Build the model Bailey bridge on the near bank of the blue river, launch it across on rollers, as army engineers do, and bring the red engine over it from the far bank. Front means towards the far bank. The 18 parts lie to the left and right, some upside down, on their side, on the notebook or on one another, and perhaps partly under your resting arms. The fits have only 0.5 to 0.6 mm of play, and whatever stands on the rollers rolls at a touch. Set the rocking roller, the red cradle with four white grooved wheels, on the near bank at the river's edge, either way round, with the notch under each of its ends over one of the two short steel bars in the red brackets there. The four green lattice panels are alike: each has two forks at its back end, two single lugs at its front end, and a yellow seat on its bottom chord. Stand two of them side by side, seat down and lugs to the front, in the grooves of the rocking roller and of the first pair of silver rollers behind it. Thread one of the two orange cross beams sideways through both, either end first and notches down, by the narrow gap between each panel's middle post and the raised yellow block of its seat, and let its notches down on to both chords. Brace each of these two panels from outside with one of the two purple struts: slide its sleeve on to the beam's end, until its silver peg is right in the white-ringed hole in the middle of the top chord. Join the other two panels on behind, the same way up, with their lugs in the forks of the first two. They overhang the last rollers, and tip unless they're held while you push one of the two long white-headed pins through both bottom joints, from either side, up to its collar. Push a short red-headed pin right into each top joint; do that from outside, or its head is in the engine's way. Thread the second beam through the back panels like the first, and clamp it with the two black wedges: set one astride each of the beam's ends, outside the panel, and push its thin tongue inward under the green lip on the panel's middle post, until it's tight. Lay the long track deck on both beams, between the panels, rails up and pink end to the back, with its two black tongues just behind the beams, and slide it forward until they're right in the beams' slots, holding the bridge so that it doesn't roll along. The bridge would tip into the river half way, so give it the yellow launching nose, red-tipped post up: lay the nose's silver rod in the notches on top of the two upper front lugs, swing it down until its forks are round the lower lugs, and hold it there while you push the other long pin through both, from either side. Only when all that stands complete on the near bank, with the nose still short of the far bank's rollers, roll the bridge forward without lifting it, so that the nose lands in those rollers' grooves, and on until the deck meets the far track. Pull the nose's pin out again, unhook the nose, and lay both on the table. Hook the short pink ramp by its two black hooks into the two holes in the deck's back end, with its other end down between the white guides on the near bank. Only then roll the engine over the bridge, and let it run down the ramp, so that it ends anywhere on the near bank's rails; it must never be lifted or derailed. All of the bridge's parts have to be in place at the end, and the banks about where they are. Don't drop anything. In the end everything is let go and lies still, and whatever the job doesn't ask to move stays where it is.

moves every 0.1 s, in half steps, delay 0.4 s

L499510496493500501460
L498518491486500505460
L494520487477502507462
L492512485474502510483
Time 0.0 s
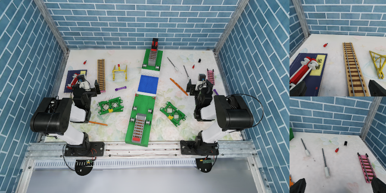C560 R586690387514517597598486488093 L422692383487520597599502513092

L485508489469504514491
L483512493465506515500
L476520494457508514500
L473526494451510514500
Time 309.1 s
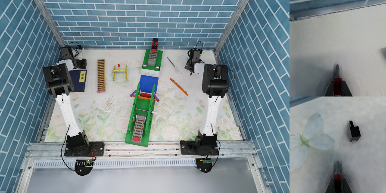C560 R595719438530571563590501457011 L398720443513570570598501480011

R491486489497500500490 L495486488496500498490
R490466485496498501490 L499466480494502500490
R490444479496496501490 L503444473493506498490
R501426467496490501490 L514428461492518499490
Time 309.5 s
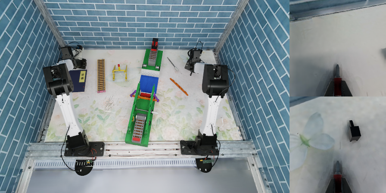C560 R595719438530571563590501457011 L398720443513570570598501481011

R508410464501484502490 L522412452492530499490
R509404450503474500490 L535402446496542501490
R514414434501468502490 L547396438498548501490
R508440445500472500490 L543412449502540499490
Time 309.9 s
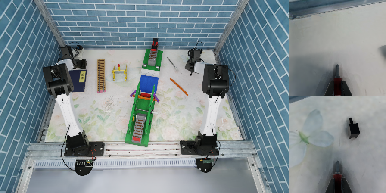C560 R595718436529574561590500457011 L399720441514572568598501479011

R494450441498468501490 L552422441500540497490
R482456434497464500490 L559436430499542496490
R480458425497462500490 L563446423496542495490
R478450423500462500490 L566442418496542495490
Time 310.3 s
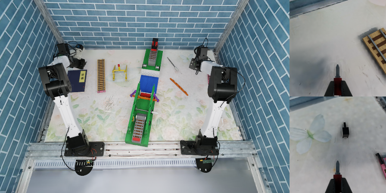C560 R597706429522574563594501466011 L402711434523576561593501464011

R475448423503460500490 L568436417498542494490
R470456420501460502490 L568436414499542493490
R463464415501458502490 L574438411501544492490
R462466414501458502490 L580440409499544490490
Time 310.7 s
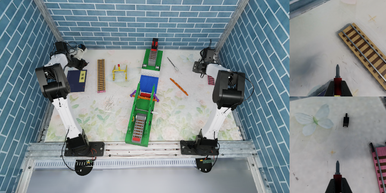C560 R596702419512577563598502479011 L408706427533577555586500449011

R459470411501458502490 L583444406499544490490
R456472413501458502490 L582442405499542490490
R453474413503458503490 L580444403501542489490
R451478410501458504490 L579444405499540487490
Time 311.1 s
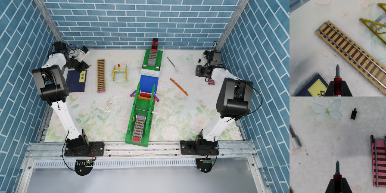C560 R594696408500577564600503496011 L415700416542578547576499435011

R449480409501458504490 L580446403501540486490
R448482407501458504490 L580448401500540484490
R445484407501456504490 L580448401500538484490
R444488406501456504490 L579448399500538484490
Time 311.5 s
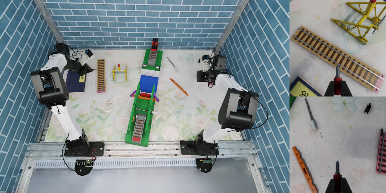C560 R589692396488577563599504514011 L424696405550577538562498422011

R441490405502456506490 L579450399500536482490
R440490407502458506490 L579452399500536482490
R437492406502458506490 L578454400500536482490
R435492408504458507490 L579454399500536482490
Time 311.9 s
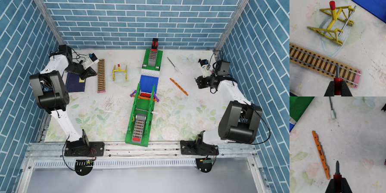C560 R583689384476576560595505531011 L433691394558576530548498412011

R434494406502458509490 L576454399499534480490
R432496408502456509490 L576456396499532477490
R431496409502456509490 L575456397499532477490
R431498409504458510490 L576458399499532477490
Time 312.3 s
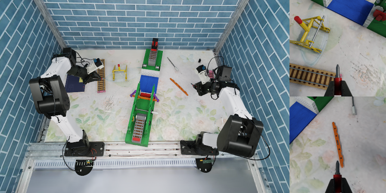C560 R576686372465575556588505547011 L442688383564574520532497405011

R427500410504458510490 L576460402500532476490
R424500410505456512490 L579464402500532476490
R428500417504458510490 L573466407500530476490
R423498418505458512490 L573470407499530474490
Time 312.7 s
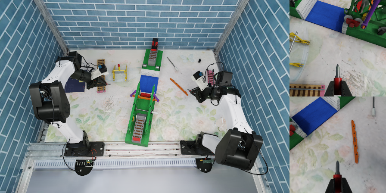C560 R569684361455573552579505562011 L452685372570571510516498401011

R419496419506458513490 L571474408499530474490
R429498431506464513490 L559478419497524476490
R426498437506464513490 L553482433499522477490
R422500441509462513490 L546486444499518477490
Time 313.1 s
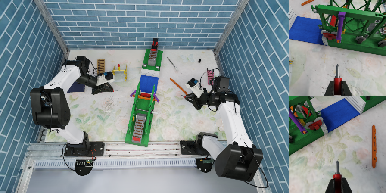C560 R560683351444570545566504575011 L463683361575566500500500400011

R432502450508468512490 L537486451497516479490
R432498461508470515490 L534486457497512481490
R431498473508472515490 L529484467497508481490
R435500474506474513490 L526486469494506484490
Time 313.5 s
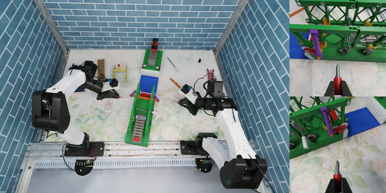C560 R549681342435566536550502587011 L471684351578562490486500401011

R441500485505478514490 L526482472494504487490
R451500495505484512490 L524480473492502488490
R458504497504486510490 L523480472491500489490
R463506498502490509490 L519480470489500491490
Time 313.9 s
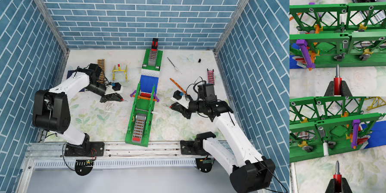C560 R538681336426562526533499594011 L475686348580559485480502402011

R470504499501494507490 L516476470489500491490
R473502500501494507490 L515476471491500489490
R477504501 L510476472491500489490
R479504500 L508476472491500489490
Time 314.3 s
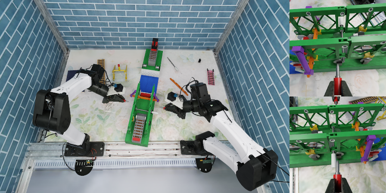C560 R531682335422560520524499597011 L478687348580558484478504402011

R480502499 L506476473489500491490
R483504496 L506476473489500491490
R486506493498500501490 L506476473489500491490
R492506494 L505480475491500492490
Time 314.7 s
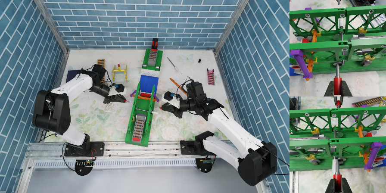C560 R527682336421559517522500598011 L479687347580558484478503402011

R495508494 L503488479492500494490
R498504494 L501496486495500497490
R498502494 L500500494
R498502494
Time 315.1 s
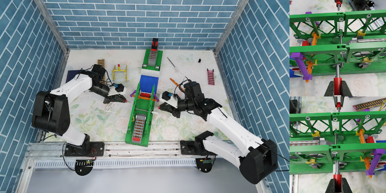C560 R525682336420558517521500598011 L480685346581556484478503402011

R498502494
R498502494
R499502496
hold
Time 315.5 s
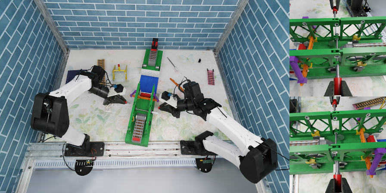C560 R525682336421559517521501598011 L480684344583553482479500402011

hold
hold
hold
R496502498502496499490 L503502503503498503490
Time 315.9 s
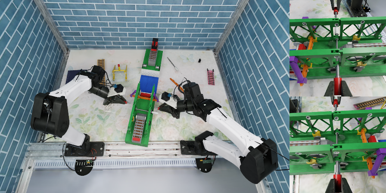C560 R525683335420558517521501598011 L480684344583553482479500402011

R493502498500494497490 L505502506504496505490
R489500502500494497490 L507502505504494507490
R485498508502494499490 L507504502505492509490
R489492509 L503506503502494509490
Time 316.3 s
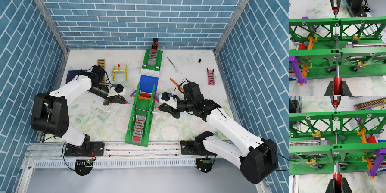C560 R524683335420558517521501598011 L480684344583553482479500402011

R489486509506496500490 L501508504501494507490
R488484508506498500490 L502508506501496507490
R488484508506498500490 L503510503502496506490
R492484509 L503508500502498506490
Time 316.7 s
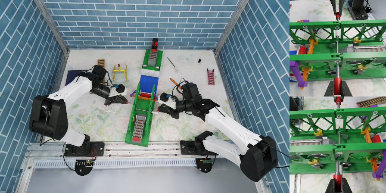C560 R523684335421559514519503598011 L482683343583554484480501402011

R495484512 L500508503502498506490
R495486512 L497508505
R495486512 L497508505
R496488511 L495508507
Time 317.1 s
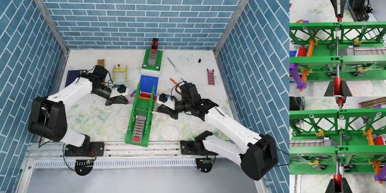C560 R522685334421559513517502598011 L483683343582555484481500402011

R498492507 L495508507
R500496503 L497506505
L498504504
hold
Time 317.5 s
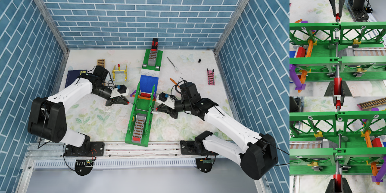C560 R522683335421559514518501598011 L483683342582555484481500402011

hold
hold
hold
hold
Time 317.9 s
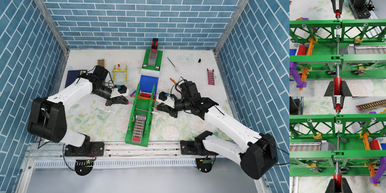C560 R522683336420559514518500598011 L483683343581557485481501402011

R500502500 L501500502
L504500502
L506500500
L507500499
L507502499
L507502499
L507502499
L507502499
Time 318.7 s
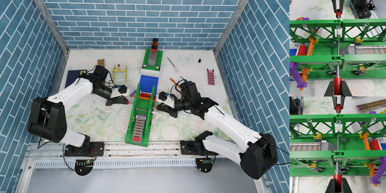C560 R522683336420559514518501598011 L483683343581557486482501402011

L507502499
L506502498
L506502498
L506500498
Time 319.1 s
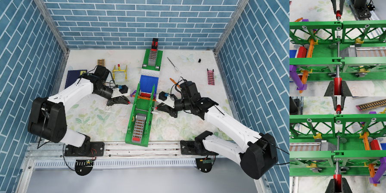C560 R522683336420559514518501598011 L484683343581557485481501402011

L506500498
L506500498
L505500496
hold
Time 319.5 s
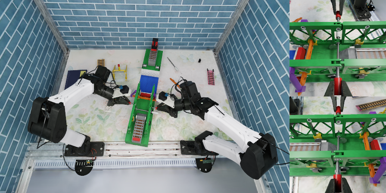C560 R522683336420559514518501598011 L485684343581557485481500402011

hold
hold
hold
hold
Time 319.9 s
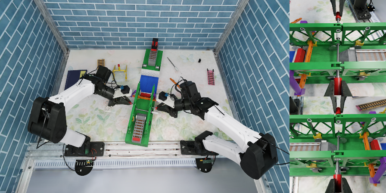C560 R522683336420559514518501598011 L486684342581557485481500402011

hold
hold
hold
hold
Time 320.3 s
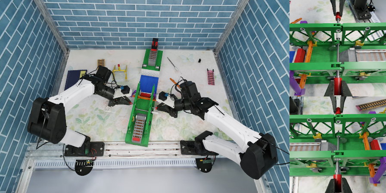C560 R522683336420559514518501598011 L486684342581557485482500402011

hold
R498500501
R497500503
R494500502
R494500502
R493498501
R492498499
R490498501
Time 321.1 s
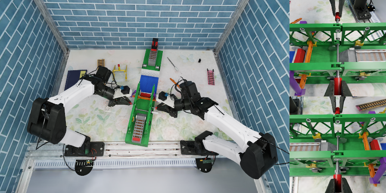C560 R522683336421559514518501598011 L486684342581557485482500402011

R490498501
R490498501
R490496501
R490498501
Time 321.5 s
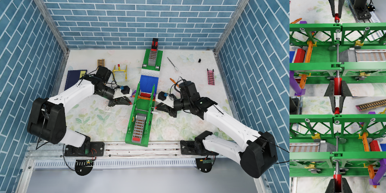C560 R521683336421559514518500598011 L486684342581557485482500402011

R492498499
R493498501
R494500500
R494500500
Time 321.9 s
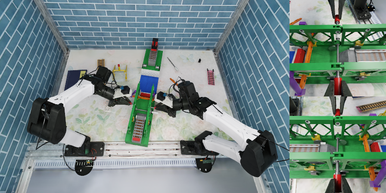C560 R520683336420559514517499599011 L486684342581557485482500402011

R496500498
hold
hold
hold
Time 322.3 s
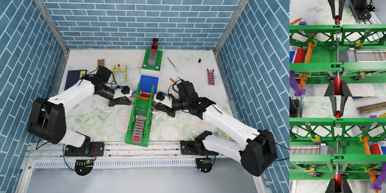C560 R519683336420558514517499599011 L486684342581557485482500402011

R500500503 L500500503
R501500504 L501500504
R502500509 L501500510
R504500510 L500498516
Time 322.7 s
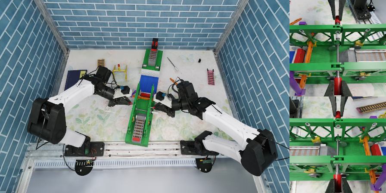C560 R518683336420558514517499598011 L486684342581557485482500402011

R503500513 L503498519
R503500513 L504498523
R505500514 L505498524
R506500513 L504498526
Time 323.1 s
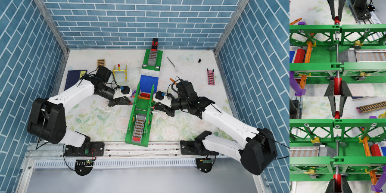C560 R518683337420559514518500598011 L486684342581557485482500402011

R506500513 L505498524
R505500514 L505498524
R503500513 L505498524
R503500513 L504498526
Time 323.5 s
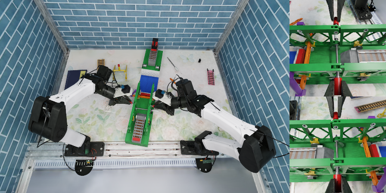C560 R518683339421559514518501598011 L487684344581557485481500402011

R506500513 L504498526
R506500513 L504498526
R505500514 L504498526
R505500514 L504498526
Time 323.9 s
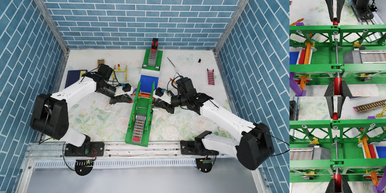C560 R518683341421559514518501598011 L488684346581557485481500402011

R505500514 L504498529502498499490
R505498514 L505498530
R503498516 L507496526
R503498516 L508498525
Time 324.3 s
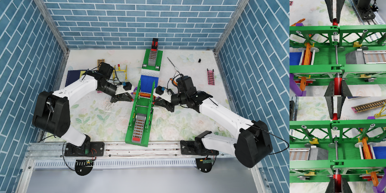C560 R518683343420559514518501598011 L488684348581557485481500402011

R499498511 L510498521
R497498505 L510498518
R494498502 L510498515
R494498502 L512498514
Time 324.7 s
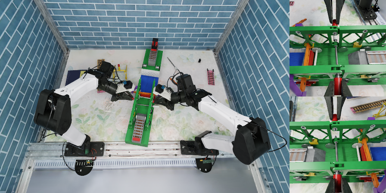C560 R518683346420559514518501598011 L489684349581557485481501402011

R495498504 L512498511
R495498504 L511498509
R497498503 L509498511
L506498510
